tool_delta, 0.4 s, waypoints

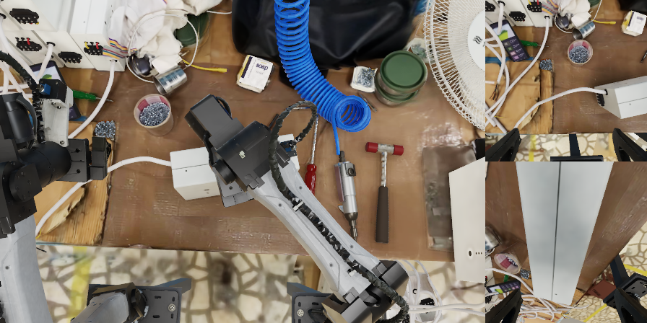R -28 733 170, -15 98 14, 27 18 -95, 93. L -273 632 182, 4 88 46, 100 -1 -6, 93. Camera 953, 0 97 24, 100 0 0

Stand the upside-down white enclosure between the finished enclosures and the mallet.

R522490513505514508499 L500500500500500500501
